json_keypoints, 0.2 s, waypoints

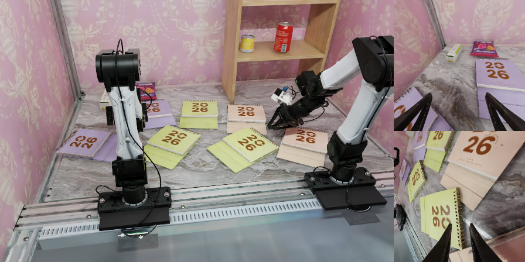R 256 -184 58, 28 62 -73, 34 -78 -53, 32. L 383 349 87, 90 27 -34, 25 -96 -10, 95. Camera -635 224 657, 83 -12 -55, -14 -99 0
{"right": {"points": [221.8, -258.7, 145.7, 247.2, -163.9, 71.9, 264.8, -204.6, 44.2]}, "left": {"points": [274.8, 316.9, 127.2, 397.4, 293.9, 80.9, 369.0, 404.3, 92.8]}}

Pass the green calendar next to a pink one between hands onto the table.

{"right": {"points": [222.2, -253.7, 147.2, 239.1, -155.4, 76.1, 256.6, -191.1, 47.7]}}
